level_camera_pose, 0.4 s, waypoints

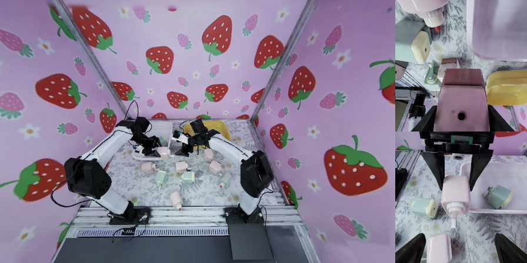R -116 590 369, -84 54 0, 1 1 100, 84. L -233 624 359, 47 88 -4, 1 4 100, 56. Camera 801, 0 77 64, 100 0 0
R471647342416554500501501600084 L442656340547588496501504600056

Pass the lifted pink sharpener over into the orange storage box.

R471648342416554500500501600084 L442654342549587499500501600015
